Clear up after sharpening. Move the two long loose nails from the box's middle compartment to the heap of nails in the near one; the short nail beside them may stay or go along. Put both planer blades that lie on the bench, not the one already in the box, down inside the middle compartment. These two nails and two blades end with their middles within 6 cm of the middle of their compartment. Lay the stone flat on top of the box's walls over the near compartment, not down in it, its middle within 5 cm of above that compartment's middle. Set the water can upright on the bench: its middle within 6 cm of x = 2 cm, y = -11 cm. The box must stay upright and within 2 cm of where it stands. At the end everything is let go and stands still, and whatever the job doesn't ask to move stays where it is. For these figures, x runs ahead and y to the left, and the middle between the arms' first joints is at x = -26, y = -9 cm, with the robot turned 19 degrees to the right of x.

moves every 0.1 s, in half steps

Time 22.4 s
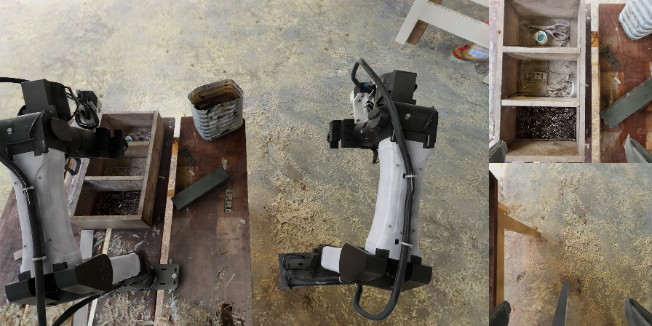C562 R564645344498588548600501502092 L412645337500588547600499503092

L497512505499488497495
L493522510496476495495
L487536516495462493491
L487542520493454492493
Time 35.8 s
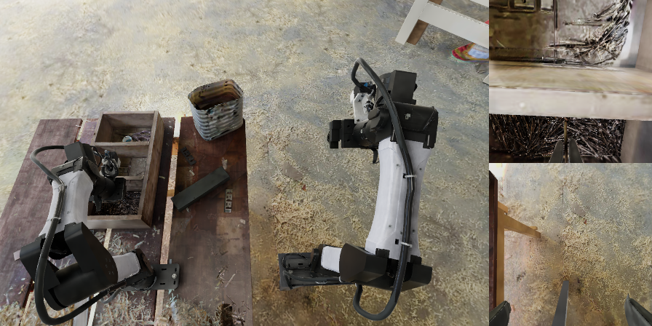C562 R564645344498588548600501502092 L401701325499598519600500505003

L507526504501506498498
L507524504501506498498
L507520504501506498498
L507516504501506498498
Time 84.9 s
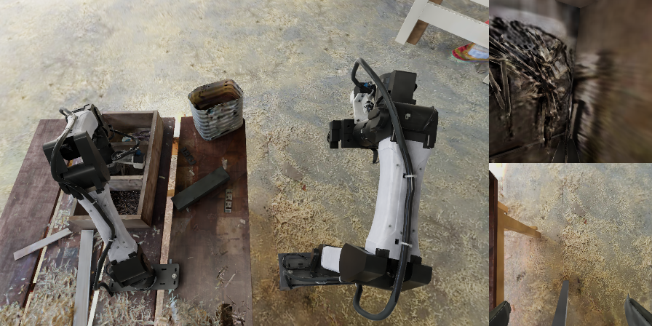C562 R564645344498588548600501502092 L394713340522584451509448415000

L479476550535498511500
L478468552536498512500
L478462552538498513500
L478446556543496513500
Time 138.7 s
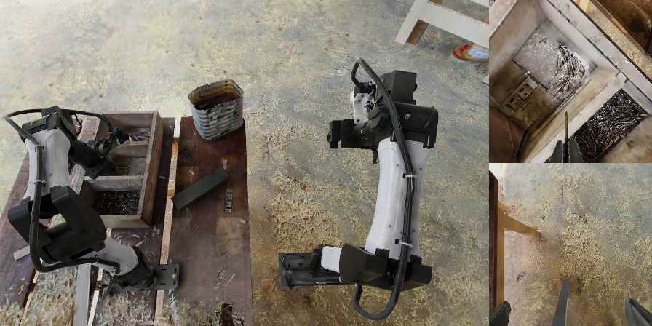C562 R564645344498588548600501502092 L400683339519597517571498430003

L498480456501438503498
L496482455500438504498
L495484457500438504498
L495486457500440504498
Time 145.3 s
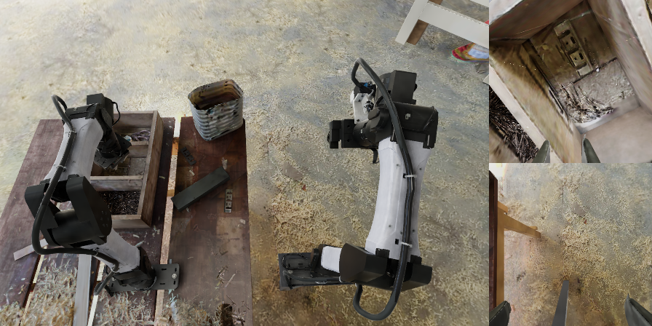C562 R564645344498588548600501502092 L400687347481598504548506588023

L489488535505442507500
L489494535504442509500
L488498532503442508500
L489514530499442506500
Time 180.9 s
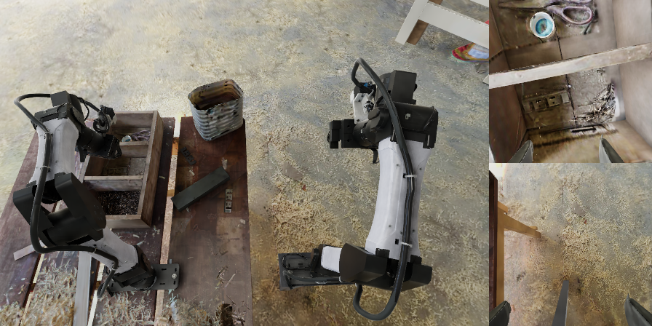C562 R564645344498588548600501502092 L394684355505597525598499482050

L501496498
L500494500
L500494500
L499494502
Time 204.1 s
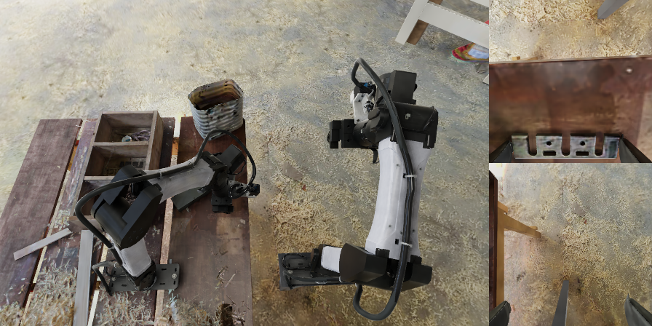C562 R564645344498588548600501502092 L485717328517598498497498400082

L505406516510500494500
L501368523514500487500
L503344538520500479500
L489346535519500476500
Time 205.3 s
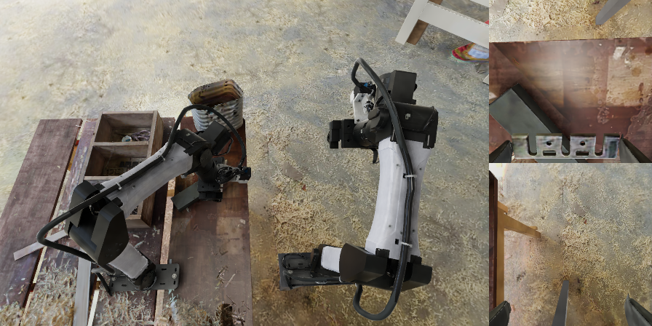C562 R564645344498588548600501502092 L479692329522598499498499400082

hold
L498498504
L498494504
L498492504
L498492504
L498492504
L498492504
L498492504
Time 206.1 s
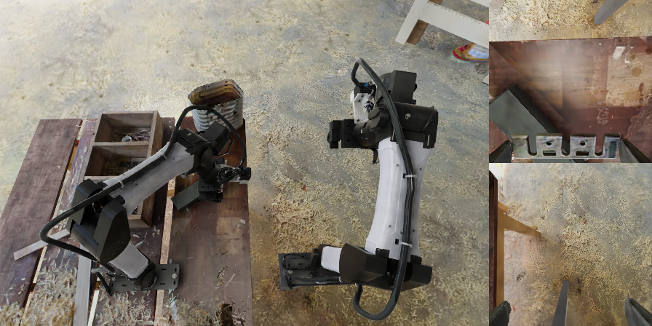C562 R564645344498588548600501502092 L479693329522598497498498400082

L498492504
L500492504
L503494504
L503492504
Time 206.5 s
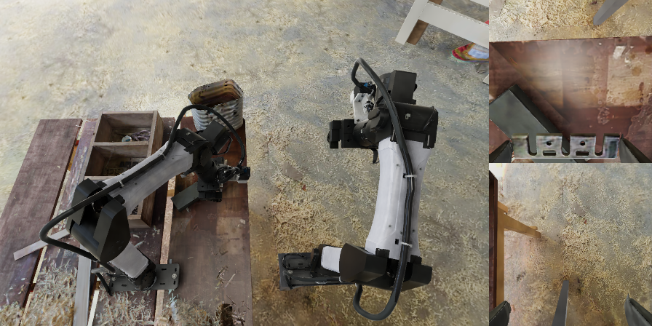C562 R564645344498588548600501502092 L479693329522597497498497400082

L501494503
L479472509506488497500
L456452515510476494500
L434440522513464493500
L425436522513458493500
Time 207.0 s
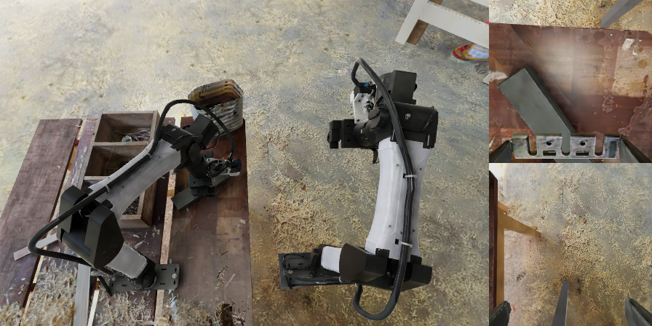C562 R564645344498588548600501502092 L472688332525597502509500400082

L442458512506466497500
L440470512504464497500
L434472515505458498500
L444472512505466498500
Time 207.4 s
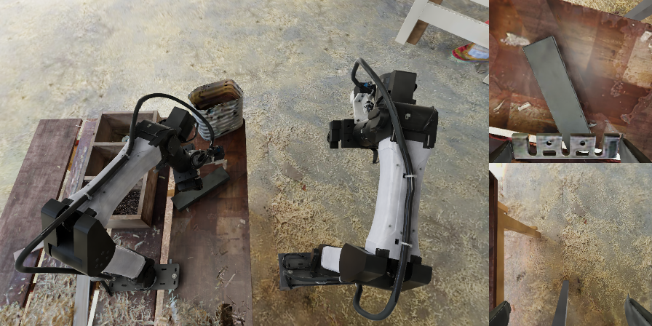C562 R564645344498588548600501502092 L462683335525596508528501404082

L439476509505464498500
L429482510504458500500
L442486508504466500500
L439488509504464500500
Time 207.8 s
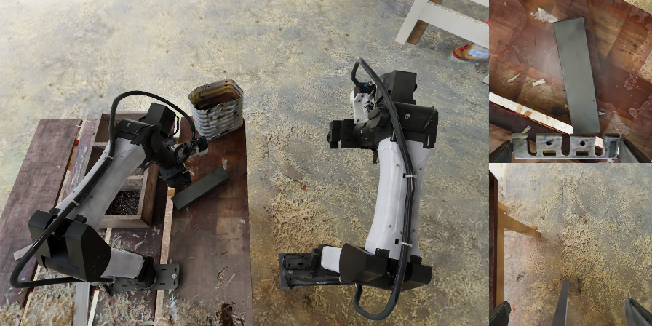C562 R564645344498588548600501502092 L452681338524596514545502411082

L429492510503460499500
L443494506503466499500
L442494508504464500500
L433494512506460501500
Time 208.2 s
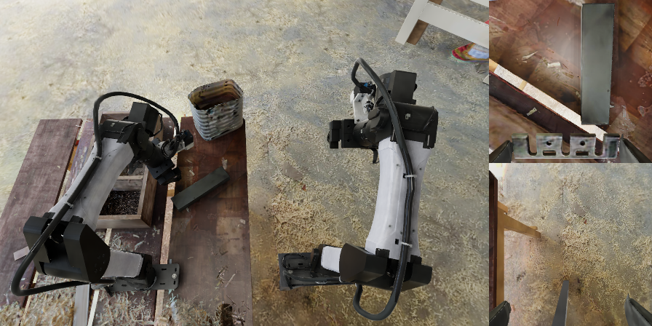C562 R564645344498588548600501502092 L443681340522596518560501420082

L444494512506466501500
L440496512506464501500
L432498514504460500500
L443498511504466500500
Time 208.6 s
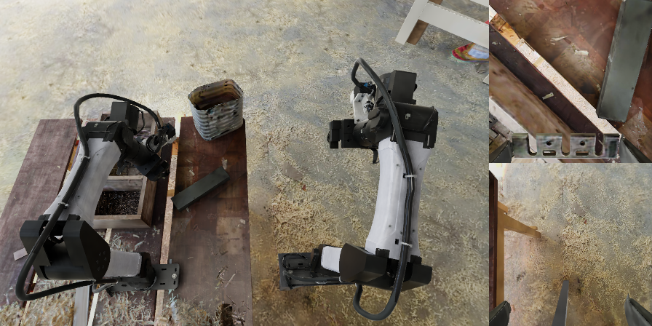C562 R564645344498588548600501502092 L432681343519596523574502433082

L442500515503464499500
L435504520502460501500
L443506518500466500500
L439504522502464501500
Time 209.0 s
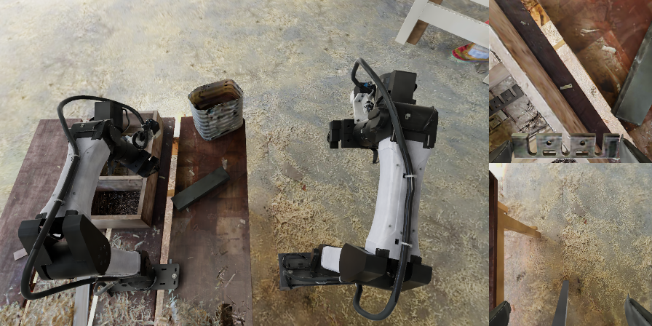C562 R564645344498588548600501502092 L423682345516595526585501447082

L431494529504460500500
L440490525506466501500
L435488529508462502500
L427486532508458502500
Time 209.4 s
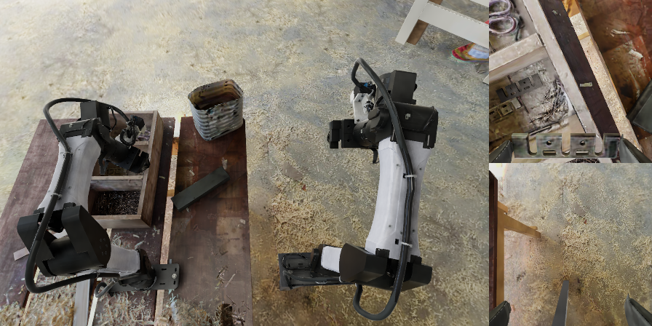C562 R564645344498588548600501502092 L414683348512595529593500462082

L439486527505466503500
L434490527505462503500
L425490531507458504500
L434488527507464504500
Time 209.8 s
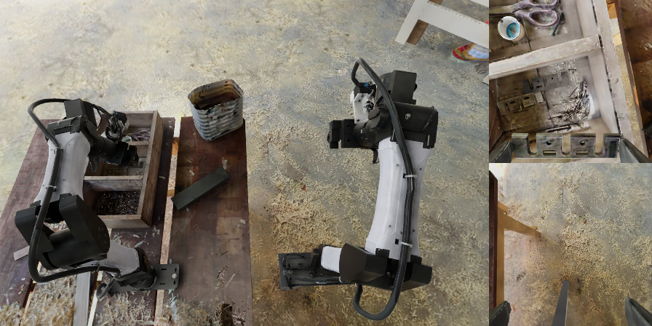C562 R564645344498588548600501502092 L404684351507595531598499480082

L441510523504466502500
L442530524502466501500
L447536520499468502500
L463554515497476501500
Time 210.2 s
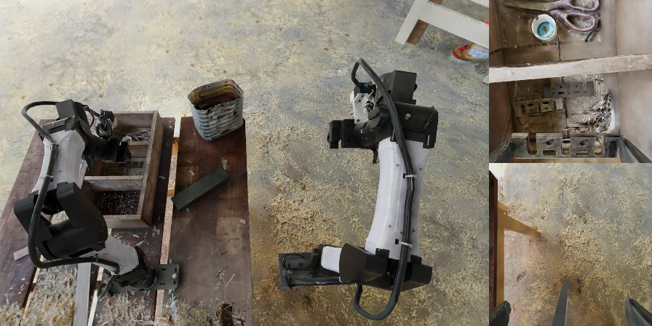C562 R564645344498588548600501502092 L396688355503594534600499494082

L476568515497482501500
L483580511496486500500
L487582507493488501500
L491570504495490502500
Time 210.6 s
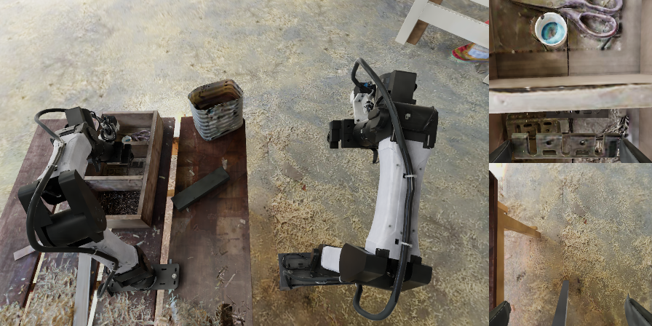C562 R564645344498588548600501502092 L394699359502594534600499498082

L494558503495492502500
L496548503495494502500
L497540501496494503500
L497534501496494503500
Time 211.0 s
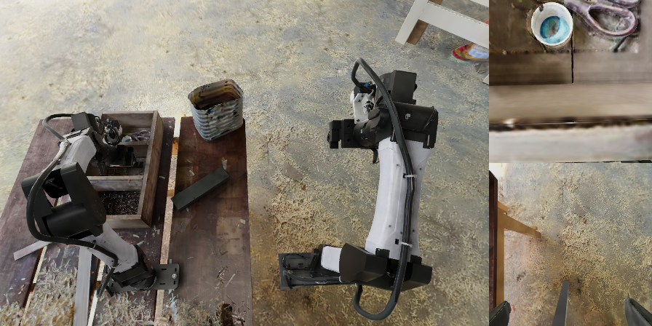C562 R564645344498588548600501502092 L393706361501594534600499500082

L498530499496496503500
L498528499496496503500
L499528497496496503500
L500528500496496503500
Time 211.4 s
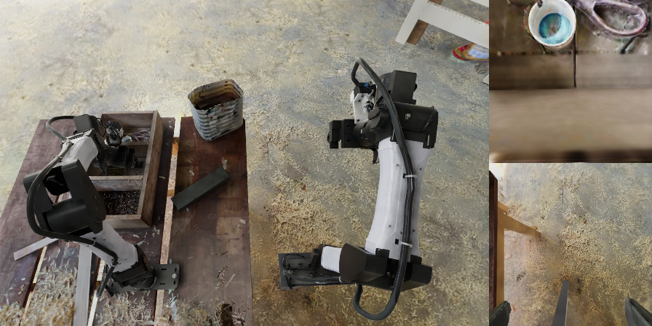C562 R564645344498588548600501502092 L392709361501594534600499500082

L500528500496496503500
L501522498496496503500
L502516496496496503500
L502512496
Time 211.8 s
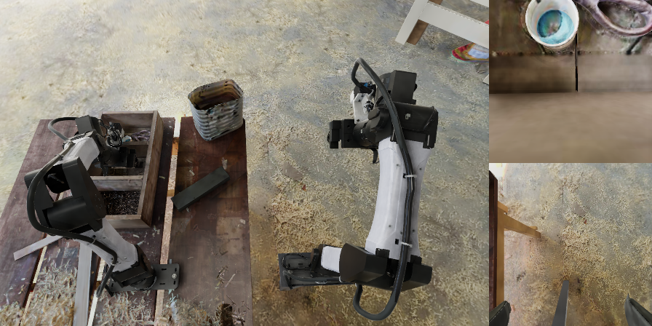C562 R564645344498588548600501502092 L392711362501594534600498500082

L502510496
L503510495
L503510495
L503510495
L502510496
L502510496
L501508498
L501506498
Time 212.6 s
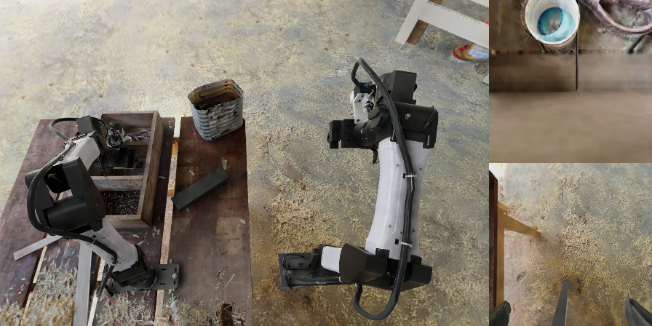C562 R564645344498588548600501502092 L392711362501594533600499501082

L501506498
L501506498
L501506498
L501506498
L501506498
L501506498
hold
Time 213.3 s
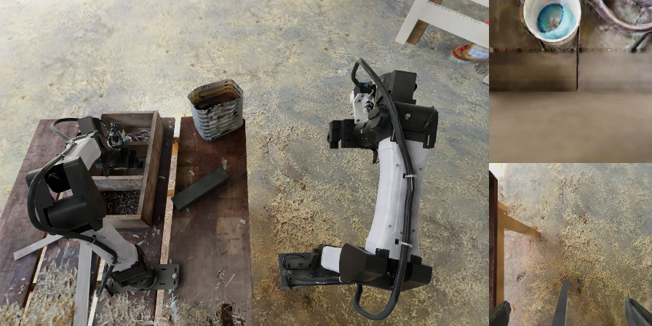C562 R564645344498588548600501502092 L392712361500595533600500502082

hold
hold
hold
L502500501500500500514
L500500500500500500511
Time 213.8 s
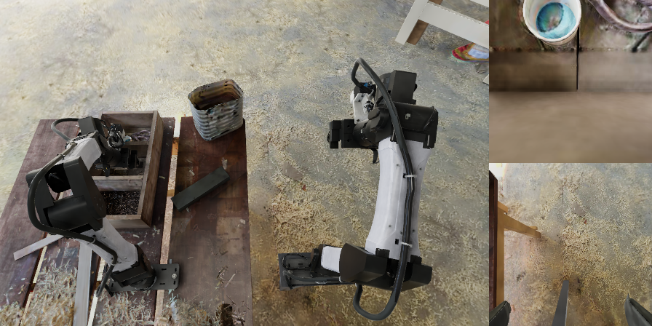C562 R564645344498588548600501502092 L392712361500595533600500502088

L500500500500500500507
hold
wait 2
L498450499505500503500
L495402497512500504500
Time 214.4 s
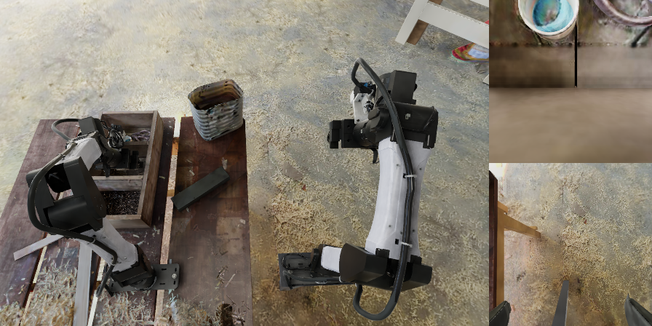C562 R564645344498588548600501502092 L393712359501596530600499502091

L496356491515500506500
L493318496522500509500
L490356506522502509500
L513380496519512507500
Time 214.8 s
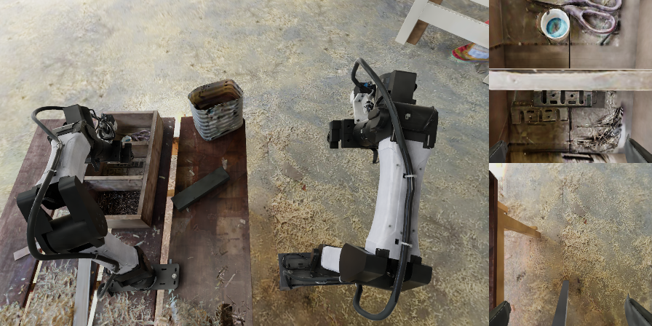C562 R564645344498588548600501502092 L395693356499594533600500502091

L539394473512520504500
L560412471512532502500
L573426486519540503500
L568454490513538500500
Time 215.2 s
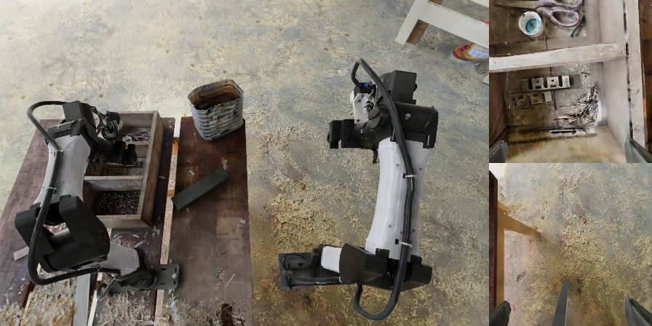C562 R564645344498588548600501502092 L403684352503594535599501489091

L575478481508542497500
L581490475506544497500
L570486478508538497500
L572482479508540497500
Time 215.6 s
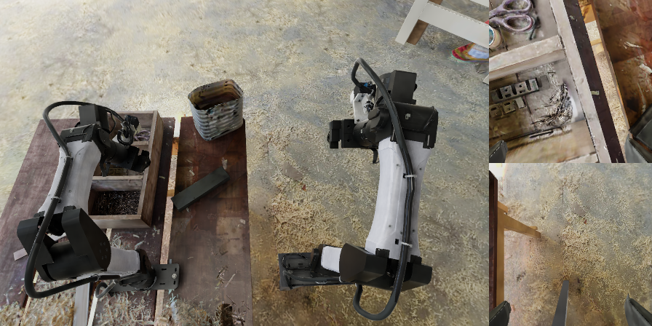C562 R564645344498588548600501502092 L414684349510594534595500470091

L579484478508544497500
L569486480508538497500
L573484477509540496496
L578484475509542496500
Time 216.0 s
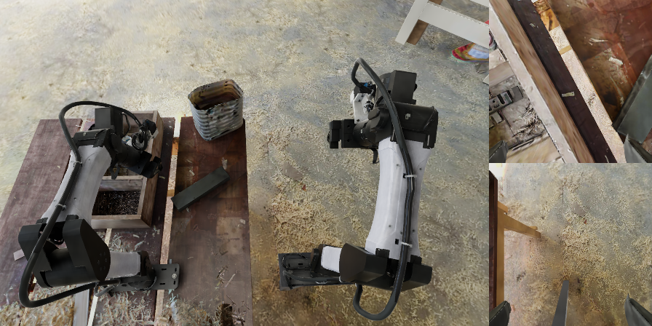C562 R564645344498588548600501502092 L426685346517593532588500452089

L567484479509536496500
L570486478509538496500
L576490476509540496500
L571490481509538496500
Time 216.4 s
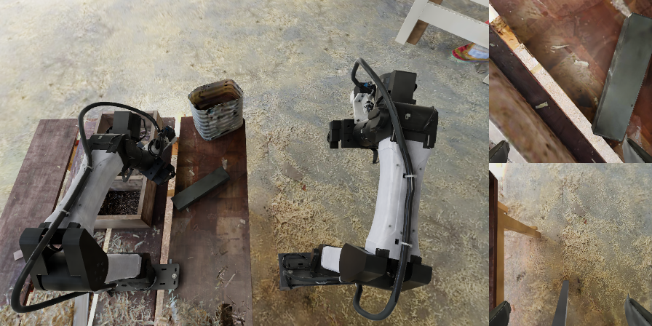C562 R564645344498588548600501502092 L437686343524593529577500436088

L568500481510534494500
L571512481508534493500
L578520475505534494500
L568534477503528495500
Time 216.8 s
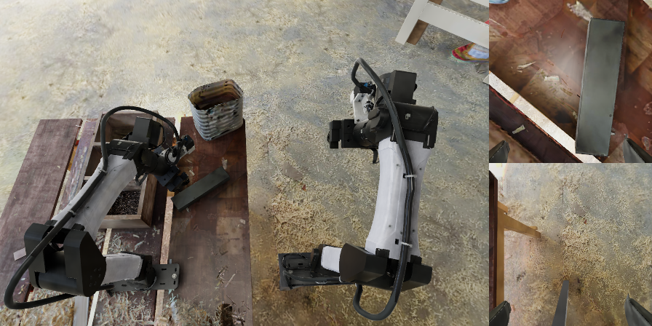C562 R564645344498588548600501502092 L449690340530592526565501424088

L555544481502520496500
L542550484497514496500
L534546486495510497500
L520528488495506497500
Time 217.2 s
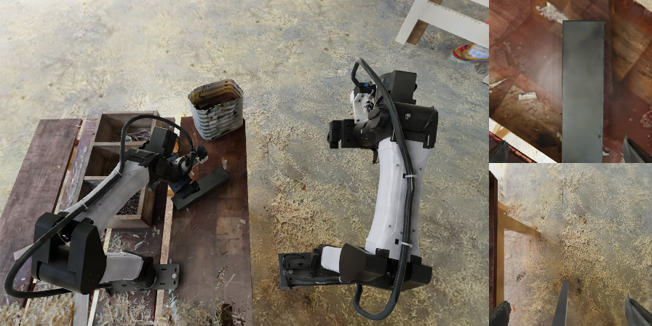C562 R564645344498588548600501502092 L455698338532592523559500419088

L516522490
L516520495
L515524492
L512522490
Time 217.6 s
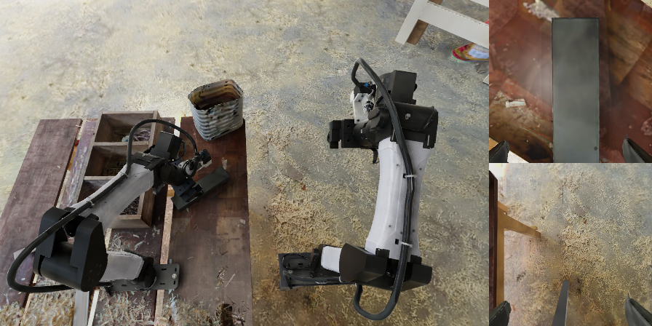C562 R564645344498588548600501502092 L458703338533592523558500418088

L510516494
L509514496
L509514496
L507514495
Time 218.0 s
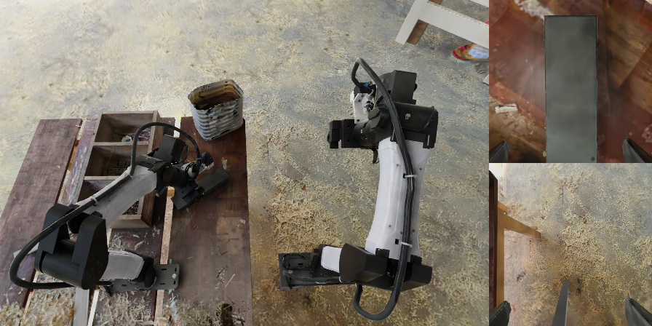C562 R564645344498588548600501502092 L459705337533591523558499418088

L506512497
L504506497
L502502496
hold
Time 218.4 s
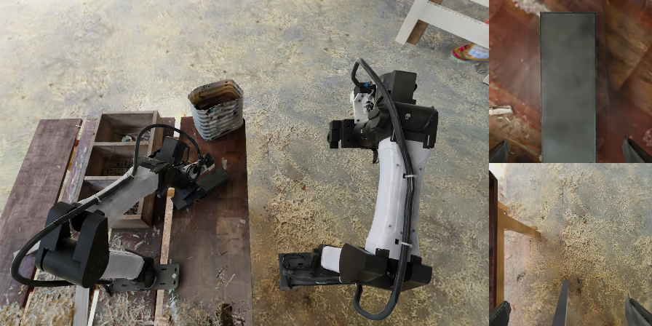C562 R564645344498588548600501502092 L459707337533592522558499419088

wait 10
L508520506501500498495
L515542510501498498495
L511560501497498501491
L502572492492498503493
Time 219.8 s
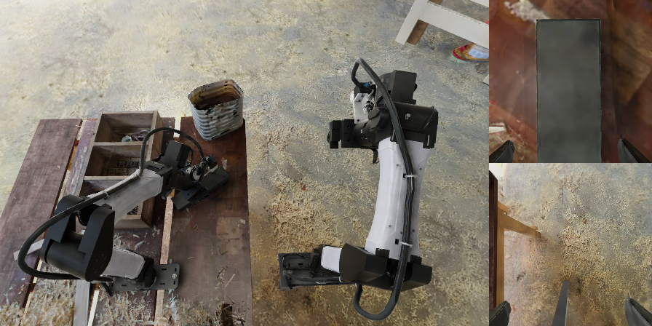C562 R564645344498588548600501502092 L462712339535590525558501418079

L495548493494498503500
L494528495494498503500
L496512498496498503460
L497510501496498503460
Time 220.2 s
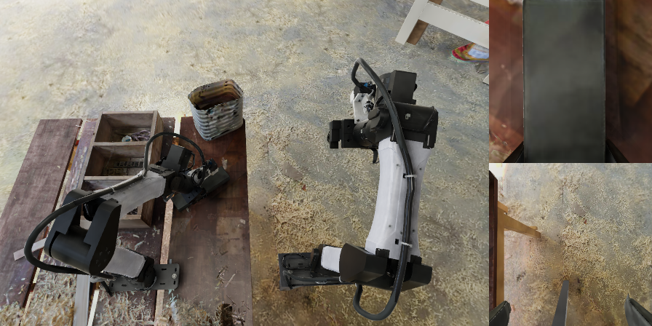C562 R564645344498588548600501502092 L462716338535591524558499419053

L496510500496500503475
L496510498496500503480
L496510498496500503480
L496510498496500503480
L503470515507500499490
L510432532516500495490
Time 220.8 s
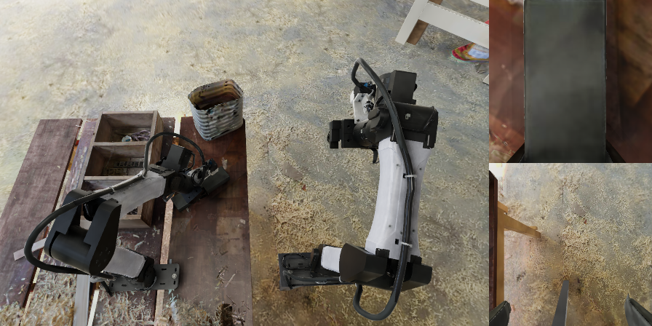C562 R564645344498588548600501502092 L462716338534591524558499419052

L509390530516500495490
L509350530519500494490
L518362543525500491490
L522346550532500487490
